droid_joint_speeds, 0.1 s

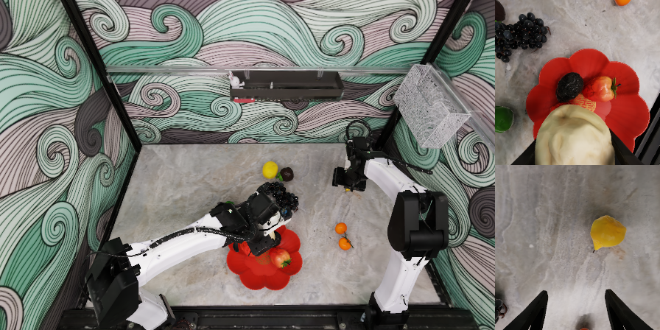R joints 2 112 88 -47 4 14, 446 -304 97, 33 -6 -94, -23 -97 -1, 64. L joints -53 87 68 -45 0 10, 214 9 153, 28 -36 -89, -89 -45 -9, 59. Camera -119 59 883, 64 0 -76, 0 -100 0

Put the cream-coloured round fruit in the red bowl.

[-0.09, 0.20, 0.24, -0.07, 0.06, 0.10, 0.31, -0.22, -0.06, -0.14, 0.03, -0.04, -0.20, 0.81]
